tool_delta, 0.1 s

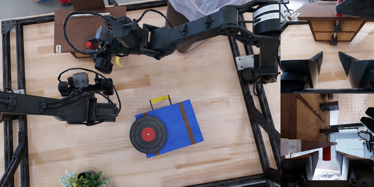R -165 566 263, -91 37 16, -17 -1 -99, 34. L -183 640 179, -6 59 80, 100 0 7, 42. Camera 697, 0 98 18, 100 0 0

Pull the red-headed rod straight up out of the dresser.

R500501503500500500490 L500500500500500500499
